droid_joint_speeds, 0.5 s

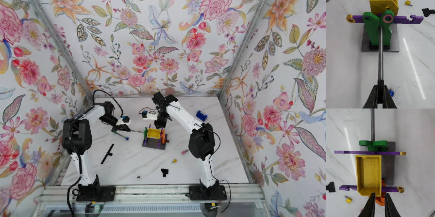R joints 33 119 114 -76 -13 -45, 341 -31 168, 1 28 -96, 98 -18 -4, 15. L joints -2 118 89 -69 44 101, 357 174 102, -13 -69 -71, -98 17 1, 9. Camera -120 -61 901, 64 0 -77, -1 -100 0

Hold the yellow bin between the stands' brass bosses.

[-0.01, -0.05, 0.07, -0.13, 0.00, 0.22, 0.84, 0.00, 0.00, 0.00, 0.00, 0.00, 0.00, 1.00]
